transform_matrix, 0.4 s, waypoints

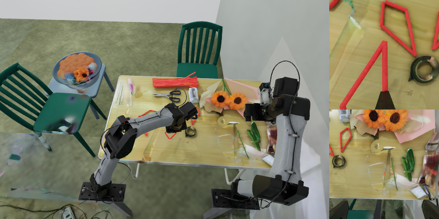R 273 -353 317, 46 1 -89, 1 -100 0, 92. L 320 -22 96, 33 2 -94, 22 -97 6, 2. Camera -185 1 985, 57 3 -82, 5 -100 -1
right matrix: 0.887 0.015 0.461 0.273 0.012 -1.000 0.009 -0.353 0.461 -0.003 -0.887 0.317; gripper: 0.092
left matrix: 0.917 0.216 0.335 0.320 0.223 -0.975 0.017 -0.022 0.330 0.059 -0.942 0.096; gripper: 0.002

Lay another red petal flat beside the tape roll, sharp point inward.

right matrix: 0.887 0.015 0.461 0.273 0.012 -1.000 0.009 -0.353 0.462 -0.002 -0.887 0.317
left matrix: 0.904 0.143 0.403 0.267 0.119 -0.989 0.083 -0.091 0.410 -0.027 -0.912 0.091; gripper: 0.000
